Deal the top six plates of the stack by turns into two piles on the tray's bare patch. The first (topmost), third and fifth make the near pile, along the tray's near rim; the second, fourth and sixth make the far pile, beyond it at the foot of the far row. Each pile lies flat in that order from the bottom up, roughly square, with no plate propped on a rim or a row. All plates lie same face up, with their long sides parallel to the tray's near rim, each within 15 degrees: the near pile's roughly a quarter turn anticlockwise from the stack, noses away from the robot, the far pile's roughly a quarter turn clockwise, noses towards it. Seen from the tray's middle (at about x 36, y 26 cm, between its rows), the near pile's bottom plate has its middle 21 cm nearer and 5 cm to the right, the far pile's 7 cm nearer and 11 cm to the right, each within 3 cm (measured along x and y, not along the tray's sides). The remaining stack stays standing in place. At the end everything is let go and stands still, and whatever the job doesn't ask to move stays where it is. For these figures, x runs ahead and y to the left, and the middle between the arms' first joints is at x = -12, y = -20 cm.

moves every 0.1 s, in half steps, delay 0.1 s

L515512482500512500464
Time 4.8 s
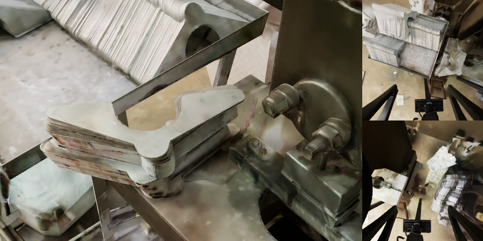C544 R607542281522589540588500452093 L455542367525588540585500448093

L531526466502524499464
L545538449502536499481
L554534441505542497500
L548522452508536493500
L552524454508536493500
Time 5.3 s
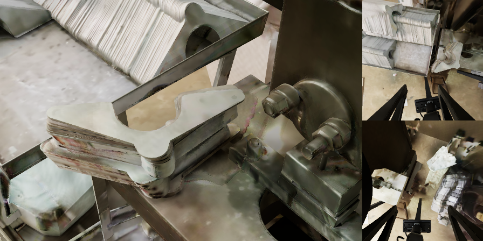C544 R607542281522589540588500452093 L462551358530589533574500433058

L555530455508536493500
L559536450506536494500
L560538452505534493500
L559538455505532493500
L560540456505530493500
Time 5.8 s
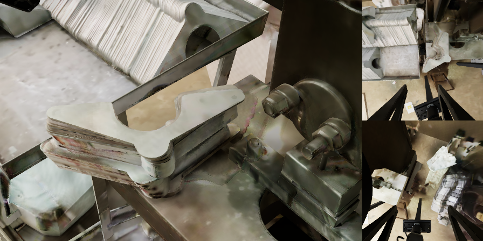C544 R607542281522589540588500452093 L471559348537589527559500419058

L544524472505520493500
L544526477505514493500
L548532475505512493500
L556544465505516493500
L558550472505512493500
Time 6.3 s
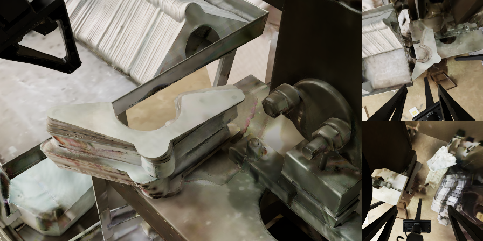C544 R607542281522589540588500452093 L480569340541589520544500410058

L556548482507508492500
L550538490507504492500
L544534500505502493500
L540530505503500494500
L535530505503500494500
